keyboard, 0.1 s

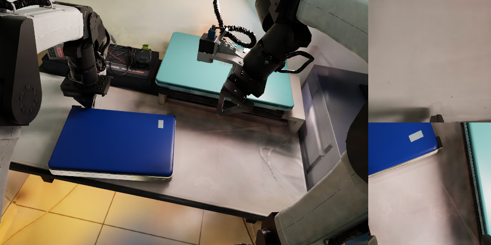R 132 367 402, -35 93 10, 35 3 93, 93. L -189 516 478, -1 100 -3, 100 0 -7, 0. Camera 538, 8 75 65, 99 -11 0

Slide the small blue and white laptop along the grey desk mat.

R> d7 r1 w5 k1 e3 L> a3 r1 s6 q1
